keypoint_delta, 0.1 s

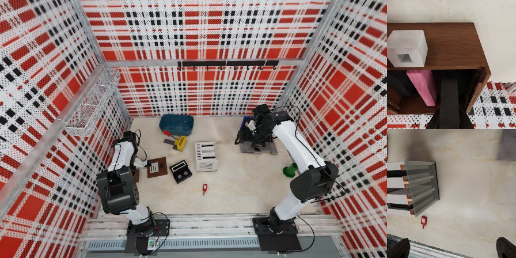R 261 671 471, -33 93 17, 94 34 1, 90. L -363 783 389, -40 92 -5, 13 1 -99, 15. Camera 896, 0 76 65, 100 0 0

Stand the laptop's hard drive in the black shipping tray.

R500500500496498499504501500 L508515502482492513486491483
